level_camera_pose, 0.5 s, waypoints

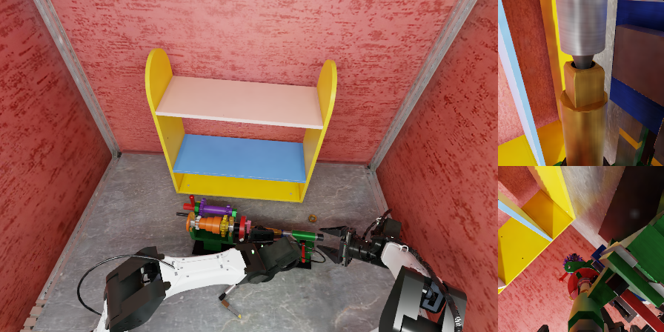R 247 744 362, -81 36 46, -9 71 -70, 52. L 53 742 385, -1 52 86, -7 85 -52, 18. Camera 882, 2 75 66, 100 -3 0
R562686341419536546491571430052 L513685346499552586493585448018

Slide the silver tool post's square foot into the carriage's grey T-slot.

R564685335417536543493570429052 L513685347499551586493586449041
